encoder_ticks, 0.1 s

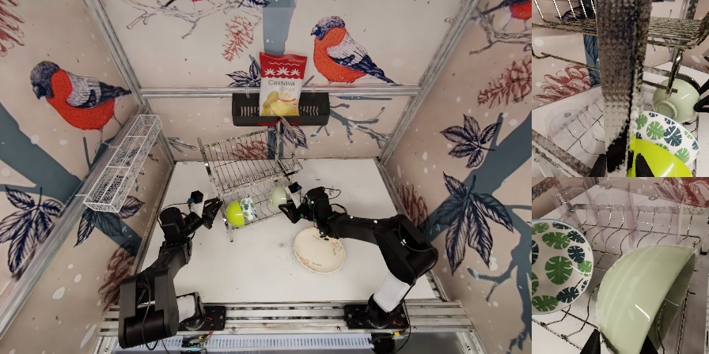R joints 32 101 50 23 -18 3, 380 -10 121, 54 71 -45, 71 -68 -21, 24. L joints 12 73 23 42 51 5, 345 245 201, 77 -63 -10, -63 -78 2, 21. Camera -111 62 898, 64 0 -77, -1 -100 -1
2409,3197,2616,2312,1838,2083,24,2182,2878,2311,2524,2632,2109,21

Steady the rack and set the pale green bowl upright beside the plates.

2389,3219,2649,2303,1738,2062,10,2182,2883,2309,2547,2631,2108,0
